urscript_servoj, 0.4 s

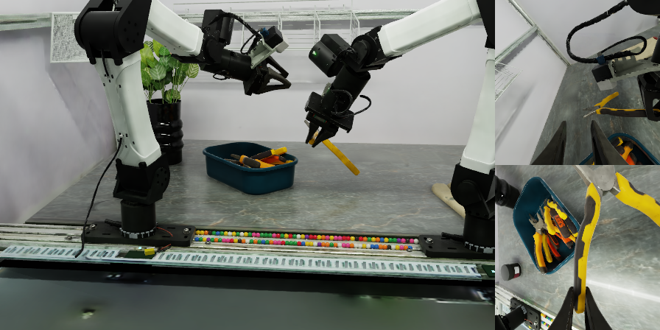R joints 52 83 59 -31 3 55, 242 -16 133, 40 42 -82, 2 -89 -45, 12. L joints -23 76 53 2 41 51, 319 51 253, 40 -87 -28, -80 -19 -57, 30. Camera -854 29 394, 96 8 -28, 9 -100 0
servoj([0.9109, 1.4478, 1.0376, -0.5385, 0.0565, 0.9609]) # right
rq_move(221) # right
servoj([-0.3937, 1.3182, 0.9256, 0.0343, 0.7072, 0.8856]) # left
rq_move(172) # left

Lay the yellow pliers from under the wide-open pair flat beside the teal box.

servoj([1.0423, 1.6798, 1.2146, -0.8438, 0.3359, 1.0240]) # right
rq_move(255) # right
servoj([-0.4200, 1.3147, 1.0075, -0.2653, 0.5185, 0.5783]) # left
rq_move(171) # left
